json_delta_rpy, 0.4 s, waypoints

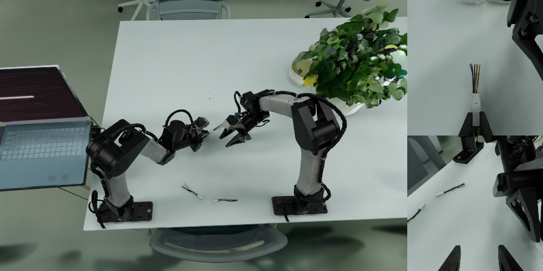R 246 -60 94, -45 79 -43, 89 45 -10, 41. L 305 12 53, 47 -78 -40, -85 -52 1, 8. Camera -127 43 858, 46 -2 -89, -4 -100 0

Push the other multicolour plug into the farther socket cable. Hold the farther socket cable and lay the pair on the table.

{"right": {"position": {"x": -113.5, "y": 12.4, "z": -0.7}, "rotation": {"roll": 0.6, "pitch": -5.3, "yaw": -10.0}, "grip": 0.45}, "left": {"position": {"x": 16.9, "y": 55.9, "z": -3.6}, "rotation": {"roll": -0.5, "pitch": -0.1, "yaw": 29.3}, "grip": 0.00}}
